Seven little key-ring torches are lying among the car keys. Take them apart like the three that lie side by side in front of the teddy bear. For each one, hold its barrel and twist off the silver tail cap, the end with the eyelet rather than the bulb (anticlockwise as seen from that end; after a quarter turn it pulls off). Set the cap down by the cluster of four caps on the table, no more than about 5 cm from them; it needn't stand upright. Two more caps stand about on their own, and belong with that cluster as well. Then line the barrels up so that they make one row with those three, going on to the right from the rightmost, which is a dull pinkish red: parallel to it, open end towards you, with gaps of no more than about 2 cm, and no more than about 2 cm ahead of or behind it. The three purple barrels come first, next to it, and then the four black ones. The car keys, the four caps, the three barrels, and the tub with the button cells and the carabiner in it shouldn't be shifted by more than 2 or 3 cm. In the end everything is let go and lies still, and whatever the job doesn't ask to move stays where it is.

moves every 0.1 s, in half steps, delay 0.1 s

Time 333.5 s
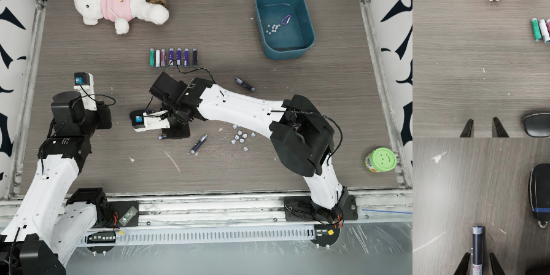C573 R472705318460591492480500598024 L427692336497567574600500504020

R496512500498500499511 L501494503
R494514498 L501494503
R494512498 L501494503
R493510500 L501494503
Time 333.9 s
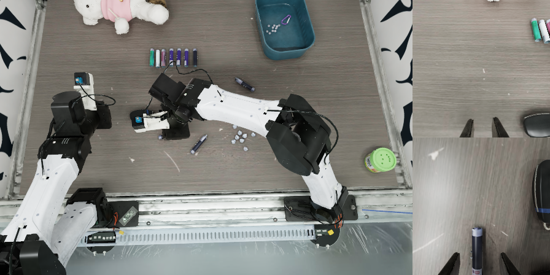C573 R472707318461592491480501598039 L427692336497567574600500504020

R494514501 L501494503
R496516500500500500500 L501494503
R498516499 L501496503
R500520496497500498500 L499496502
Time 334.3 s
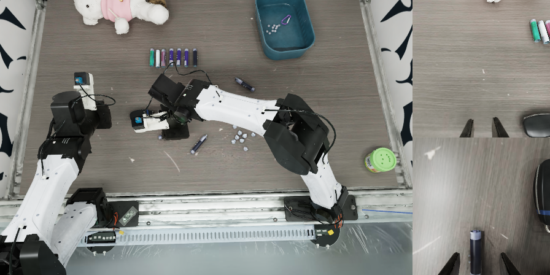C573 R471708319461592491480501598039 L427692336497567574600500503020

R500520496 L499496502
R500518496497500498500
R500518496
R502520497498502496500
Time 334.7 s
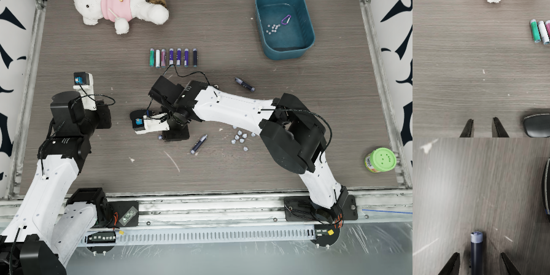C573 R472711318463592490480503598039 L427692336497567574600500503020

R502518497
R502518497
R502518497499500497500
R502522497
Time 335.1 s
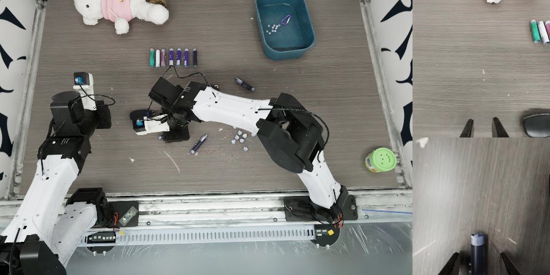C573 R472713318464593489480504598039 L427692336497567574600500503020

R505526496496500495500
R506532494497502493500
R507536493495502492500
R500500500500500500500
hold
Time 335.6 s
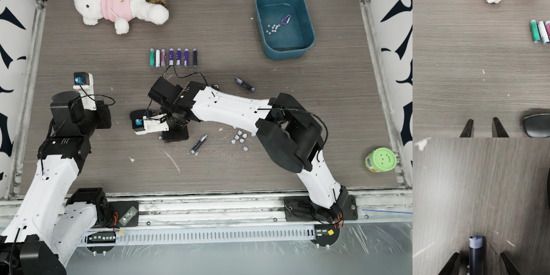C573 R471713318463592489480503598039 L427692336497567574600500503020

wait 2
R501502498500500500460 L502498501500500500514
R501502498500500500460 L502498501500500500514
R501502498500500500484 L502498501500500500508
R501502498500500500490
